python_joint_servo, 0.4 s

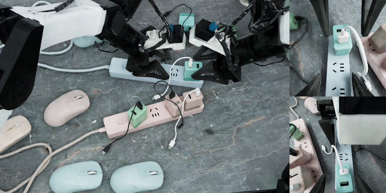R joints 1 98 51 -26 -48 -67, 319 -171 81, 18 74 -64, 97 -23 0, 47. L joints -37 136 102 -34 41 59, 351 -101 44, -17 -70 -70, -97 25 -1, 56. Camera -119 -12 724, 50 -4 -87, -9 -100 0
right.servo_j([0.018, 1.705, 0.892, -0.458, -0.836, -1.172])
right.gripper.move(0.047)
left.servo_j([-0.651, 2.379, 1.786, -0.590, 0.719, 1.032])
left.gripper.move(0.056)

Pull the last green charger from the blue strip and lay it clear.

right.servo_j([0.042, 1.751, 0.865, -0.349, -0.815, -1.143])
right.gripper.move(0.048)
left.servo_j([-0.648, 2.408, 1.744, -0.535, 0.718, 1.036])
